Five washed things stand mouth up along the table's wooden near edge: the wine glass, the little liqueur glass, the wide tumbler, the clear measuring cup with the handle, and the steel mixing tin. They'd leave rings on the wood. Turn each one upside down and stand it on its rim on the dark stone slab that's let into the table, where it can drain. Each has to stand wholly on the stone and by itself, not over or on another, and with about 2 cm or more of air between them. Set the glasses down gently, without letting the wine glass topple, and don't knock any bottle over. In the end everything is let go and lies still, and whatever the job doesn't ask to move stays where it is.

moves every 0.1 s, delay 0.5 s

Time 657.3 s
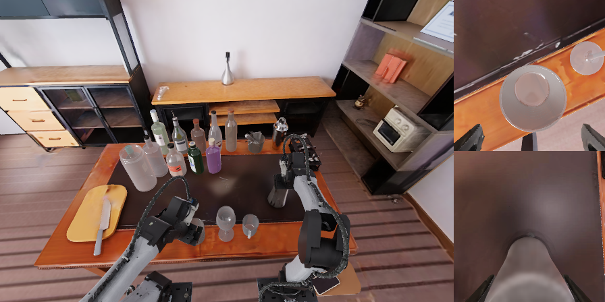C546 R567688377500587550600497506063 L465686322517590539592499462092

R501495504 L510525520503499498500
R501484504 L510520521504500498500
R501472505 L510514521506500497500
R501457507 L509507519506500497460
R500448507503500500500 L507503514505500497460
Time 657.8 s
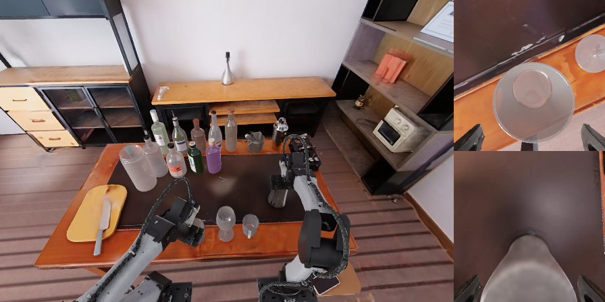C546 R567688377499587549600497506093 L465693322515593534592499462092

R500459504 L505499511505500498460
R495465499500500505500 L505499510504500498460
R490470495499500509500 L505499510504500498460
R482470494499501517500 L504500510504500498490
R476472493499502523500 L504499510504500498490
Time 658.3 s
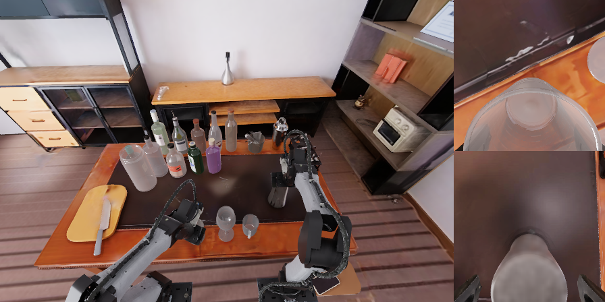C546 R567681377499588548600498506093 L467702326515593533593499462079

R471476492499502527500 L504500510504500498490
R469477491499502529500 L505499509504500498490
R469474492500502530500 L505495509504500498490
R468471493501502531500 L504490508504500498490
R468471494501502532500 L504476508503499497490
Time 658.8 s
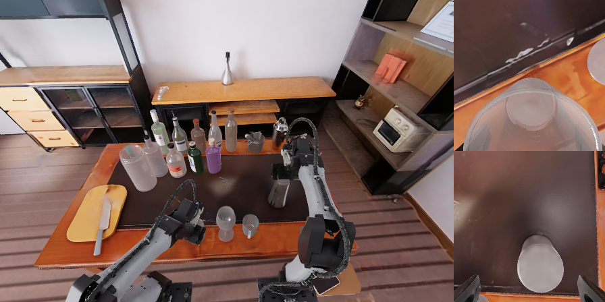C546 R562669376488587548599509508093 L467702326515593534593499462080

R467472493500502532500 L504461508503499495490
R470477494499502529500 L505447509503498491490
R474480496499502526500 L507437513504498487490
R477481498500501524500 L508435512504498485490
R485484501501501517500 L509452507504500488490
